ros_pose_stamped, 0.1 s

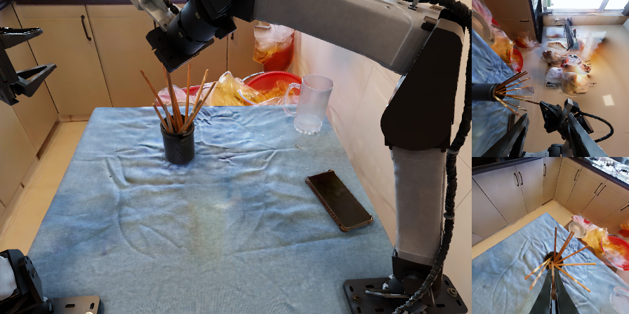R 351 102 292, 60 47 -65, 71 -69 16, 5. L 309 293 320, 79 -62 0, 2 1 100, 56. Camera -195 26 544, 73 -9 -68, -8 -100 4
right_pose: {position: {x: 0.3506, y: 0.1019, z: 0.2922}, orientation: {x: -0.822, y: -0.383, z: -0.410, w: 0.093}}
right_gripper: {position: 0.0047}
left_pose: {position: {x: 0.3095, y: 0.2927, z: 0.3203}, orientation: {x: 0.634, y: 0.317, z: 0.302, w: 0.638}}
left_gripper: {position: 0.0556}

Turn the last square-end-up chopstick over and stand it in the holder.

right_pose: {position: {x: 0.3561, y: 0.1003, z: 0.2863}, orientation: {x: -0.807, y: -0.385, z: -0.434, w: 0.111}}
right_gripper: {position: 0.0000}
left_pose: {position: {x: 0.3096, y: 0.2927, z: 0.3201}, orientation: {x: 0.634, y: 0.317, z: 0.302, w: 0.638}}
left_gripper: {position: 0.0563}
